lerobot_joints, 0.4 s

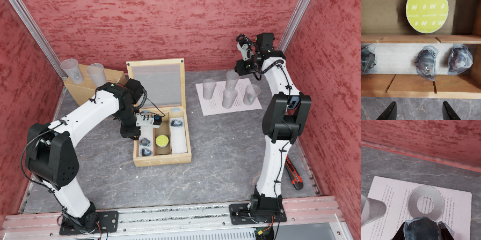R joints -6 128 121 -43 -16 -16, 586 -326 169, 64 20 -74, 28 -96 -2, 32. L joints -27 104 87 -70 4 61, 303 138 113, 1 -7 -100, -100 -4 -1, 50. Camera -114 -22 821, 55 -2 -83, -5 -100 -1
{"right_j1.pos": -6.4, "right_j2.pos": 127.9, "right_j3.pos": 121.1, "right_j4.pos": -43.4, "right_j5.pos": -15.7, "right_j6.pos": -16.4, "right_grip.pos": 33, "left_j1.pos": -27.1, "left_j2.pos": 103.7, "left_j3.pos": 86.5, "left_j4.pos": -70.0, "left_j5.pos": 3.7, "left_j6.pos": 60.6, "left_grip.pos": 52}

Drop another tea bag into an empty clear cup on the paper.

{"right_j1.pos": -6.9, "right_j2.pos": 128.1, "right_j3.pos": 121.6, "right_j4.pos": -41.2, "right_j5.pos": -16.3, "right_j6.pos": -16.5, "right_grip.pos": 0, "left_j1.pos": -27.5, "left_j2.pos": 103.8, "left_j3.pos": 86.0, "left_j4.pos": -71.2, "left_j5.pos": 3.9, "left_j6.pos": 60.7, "left_grip.pos": 53}
